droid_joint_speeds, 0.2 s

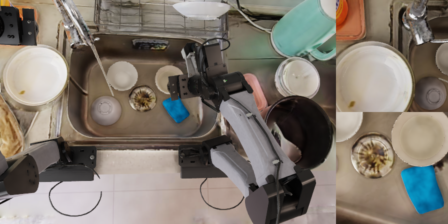R joints 16 62 42 -49 -8 6, 215 -137 313, 29 24 -93, 22 -96 -18, 92. L joints 12 77 99 -85 6 11, 273 270 518, 44 0 -90, -1 -100 0, 92. Camera -5 5 1049, 18 -12 -98, -2 -99 12

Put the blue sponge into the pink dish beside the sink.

[0.00, 0.19, -0.36, 0.46, 0.05, -0.16, 0.00, 0.00, 0.00, 0.00, 0.00, 0.00, 0.00, 0.00]
